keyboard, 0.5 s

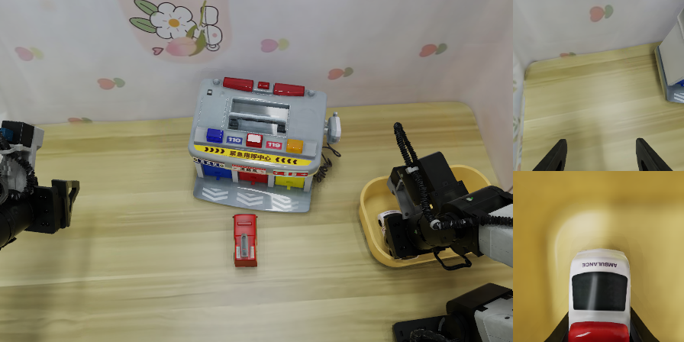R 259 730 261, -8 97 22, 98 3 20, 41. L -308 572 289, 9 68 73, 99 0 -12, 62. Camera 752, 0 88 48, 100 0 0

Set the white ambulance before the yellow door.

R> w1 x41 L> x1
